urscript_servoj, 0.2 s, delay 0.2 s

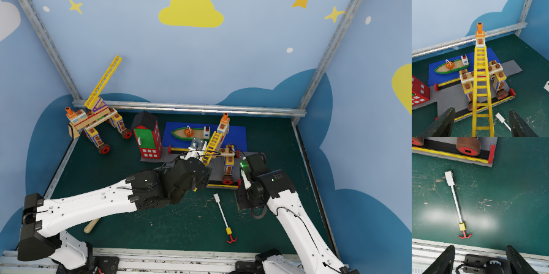R joints 21 64 62 -76 1 10, 192 -237 168, 21 5 -98, 18 -98 -1, 58. L joints -68 92 88 -32 -38 -25, 267 -68 294, 81 -35 -47, -40 -92 0, 63. Camera -115 -76 901, 62 -1 -78, 3 -100 3
servoj([0.3670, 1.1173, 1.0867, -1.3206, 0.0185, 0.1744]) # right
rq_move(95) # right
servoj([-1.1905, 1.6107, 1.5345, -0.5613, -0.6571, -0.4280]) # left
rq_move(80) # left

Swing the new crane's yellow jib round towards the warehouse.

servoj([0.3990, 1.1943, 0.9701, -1.3498, -0.0022, 0.0588]) # right
rq_move(94) # right
servoj([-1.1945, 1.6113, 1.5149, -0.5599, -0.6967, -0.4419]) # left
rq_move(77) # left
